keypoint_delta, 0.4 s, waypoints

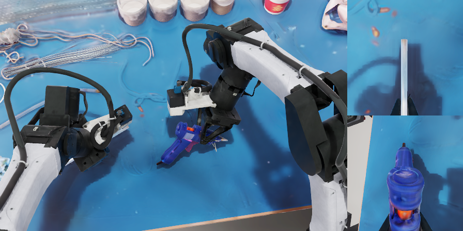R 45 830 278, -41 75 -53, -23 48 85, 25. L -179 847 269, 22 93 30, 54 13 -83, 6. Camera 904, -2 93 36, 100 2 0

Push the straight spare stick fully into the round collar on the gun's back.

R500500500494512522506488478 L531458491467492545486482536
